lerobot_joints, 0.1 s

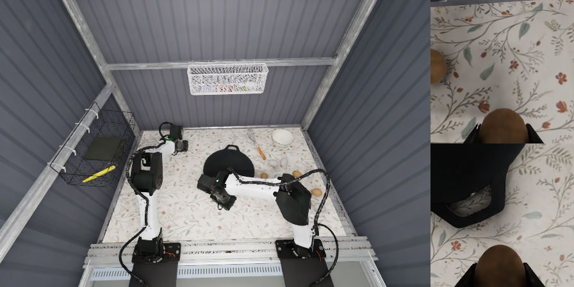R joints 63 114 85 -62 10 100, 195 9 66, 15 -8 -99, -61 -79 -2, 41. L joints -7 126 90 -17 -2 -1, 552 247 58, 61 -3 -80, -7 -100 -2, 41. Camera -132 45 890, 64 0 -77, -2 -100 -2
{"right_j1.pos": 62.8, "right_j2.pos": 113.8, "right_j3.pos": 85.2, "right_j4.pos": -62.2, "right_j5.pos": 9.7, "right_j6.pos": 100.4, "right_grip.pos": 44, "left_j1.pos": -6.6, "left_j2.pos": 125.9, "left_j3.pos": 90.4, "left_j4.pos": -17.5, "left_j5.pos": -2.4, "left_j6.pos": -1.5, "left_grip.pos": 44}

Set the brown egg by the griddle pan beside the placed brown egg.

{"right_j1.pos": 65.7, "right_j2.pos": 118.4, "right_j3.pos": 90.0, "right_j4.pos": -61.8, "right_j5.pos": 9.8, "right_j6.pos": 97.6, "right_grip.pos": 40, "left_j1.pos": -4.3, "left_j2.pos": 133.5, "left_j3.pos": 103.7, "left_j4.pos": -22.7, "left_j5.pos": -0.9, "left_j6.pos": -0.5, "left_grip.pos": 39}
